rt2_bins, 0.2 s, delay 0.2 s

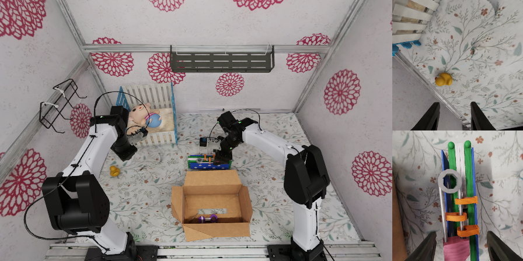R 368 -29 99, 3 42 -91, 100 -7 0, 65. L 347 354 161, 16 17 -97, -64 -73 -23, 38. Camera -57 52 803, 64 1 -77, -1 -100 -1

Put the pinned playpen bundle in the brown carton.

0 128 128 128 128 128 128 71 130 145 122 129 133 112 152
